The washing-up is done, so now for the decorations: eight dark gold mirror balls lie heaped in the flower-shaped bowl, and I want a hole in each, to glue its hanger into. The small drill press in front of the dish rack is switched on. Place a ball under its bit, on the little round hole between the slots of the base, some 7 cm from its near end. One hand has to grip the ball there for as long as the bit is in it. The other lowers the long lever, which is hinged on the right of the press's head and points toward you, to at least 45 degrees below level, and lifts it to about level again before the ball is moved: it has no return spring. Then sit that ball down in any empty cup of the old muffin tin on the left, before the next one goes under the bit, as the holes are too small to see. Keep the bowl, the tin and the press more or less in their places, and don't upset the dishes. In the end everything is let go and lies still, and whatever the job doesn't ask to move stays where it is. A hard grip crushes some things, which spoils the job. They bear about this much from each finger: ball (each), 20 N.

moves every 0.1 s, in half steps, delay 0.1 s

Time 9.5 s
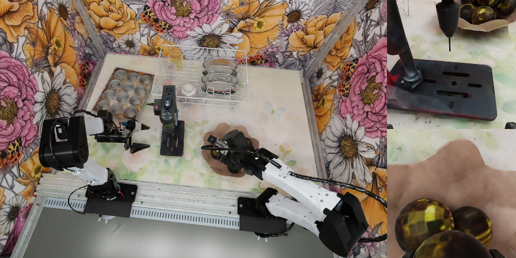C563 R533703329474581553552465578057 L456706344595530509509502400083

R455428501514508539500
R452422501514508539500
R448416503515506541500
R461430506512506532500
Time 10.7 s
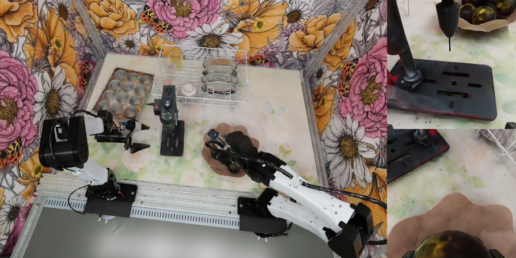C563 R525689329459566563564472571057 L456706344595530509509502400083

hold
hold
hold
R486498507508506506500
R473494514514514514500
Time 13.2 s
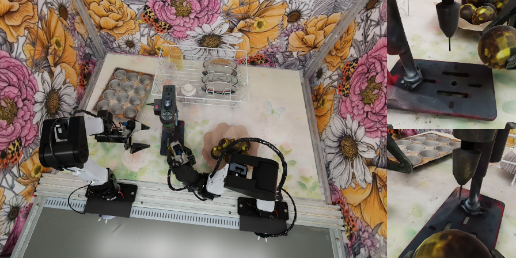C563 R482707331458522588589494545057 L456706344595530509509502400083

R499518517499498504500
R500520518499498504500
R500520518499500504500
R500520513
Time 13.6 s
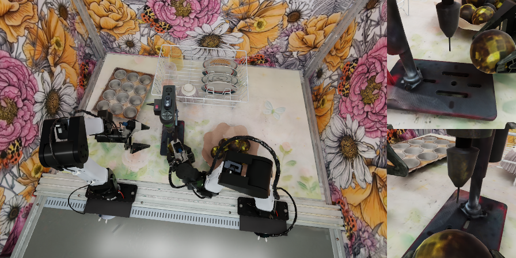C563 R482709334457520588590498544057 L456706344595530509509502400083

R502516507
R505512504
R507514504
R507516504
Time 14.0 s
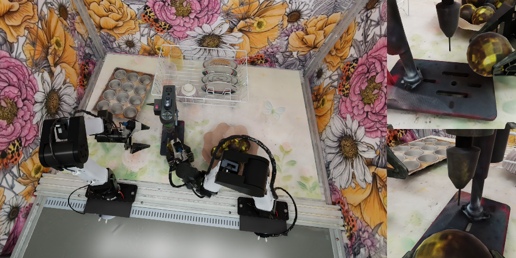C563 R481709334457519588590499544057 L456706344595530509509502400083

R507516504
R507516504
R507514501
R506510500
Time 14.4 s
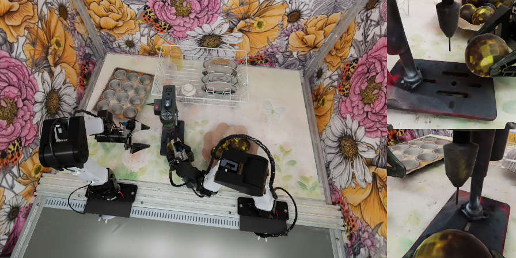C563 R481710335457520588590499544057 L456706344595530509509502400083

R505506497
R507506498
R507506498
R504504498
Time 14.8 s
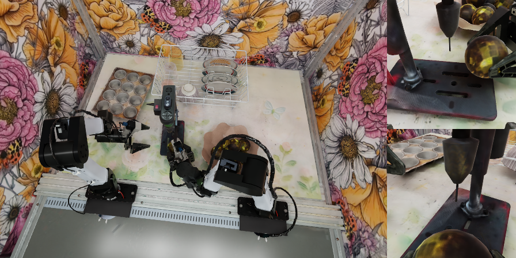C563 R482711335457520588590499544057 L456706344595530509509502400083

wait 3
R495504509
R490508518500498500500
R484512531
R476508537
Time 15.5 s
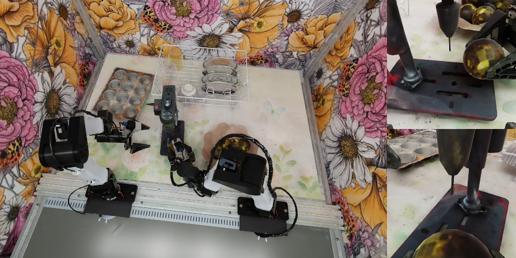C563 R483713336457522588590498544057 L456706344595530509509502400083

R470500535502496504500
R471494528503496505500
R476496522
R480498520
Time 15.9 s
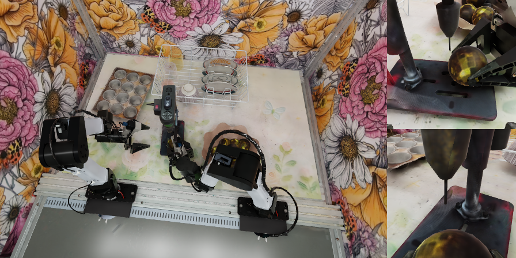C563 R481715341457521588590499544057 L456706344595530509509502400083

R483500520
R486500514
R486502514
R486504517
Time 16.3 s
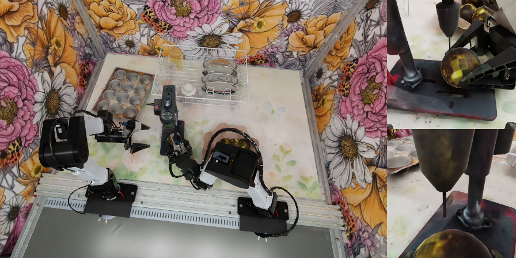C563 R480715344457520588590500544057 L456706344595530509509502400083

R486506517
R490506512
R490506505
R492506504
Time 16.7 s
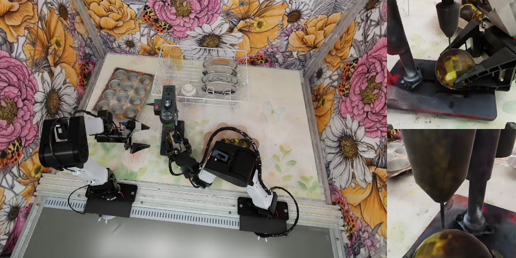C563 R479715345456519588590501544057 L456706344595530509509502400083

R492506504
R492506504
R493506502
R496506502
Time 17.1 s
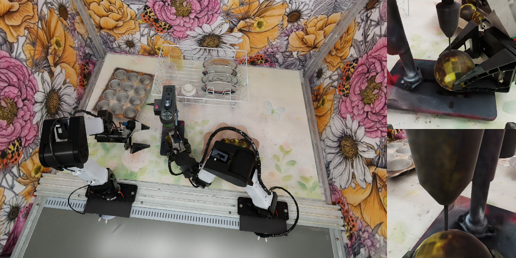C563 R478715346456519588589500545057 L456706344595530509509502400083

R497504500
R500504500
R501504498
R501504498
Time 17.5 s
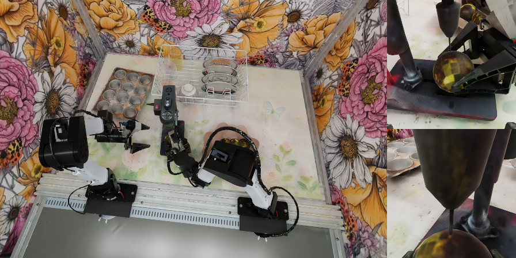C563 R477715346456519588589500545057 L456706344595530509509502400083

R501504498
R501504498
R503504500
R501504498
R501504498
R501504498498502496527
R501504498500502497527
R500496500500502500516
R496484502505502507500
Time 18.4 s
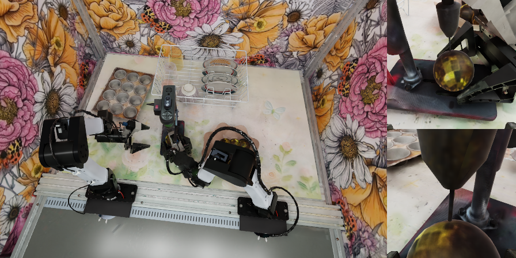C563 R478718346457523587589496545082 L456706344595530509509502400083

R497482503504502508500
R497482503504502508500
R503470497500502518500 L506502508503498497500
R506462490497502529500 L513502516505498494500
R511454483493502536500 L518504516505498491500
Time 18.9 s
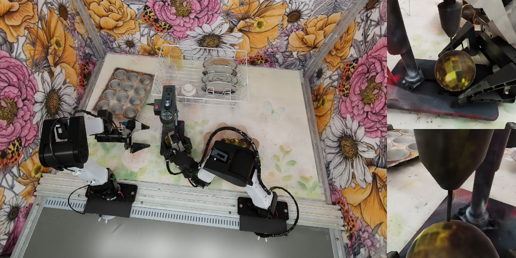C563 R478717346457523587590500544083 L457706345595530510510503401083

R515446479492502538500 L522502511503498490500
R511438478493502539500 L522500508503498487500
R508440475493500539500 L522496508505500488500
R514438465485498542495 L529494509506502487500
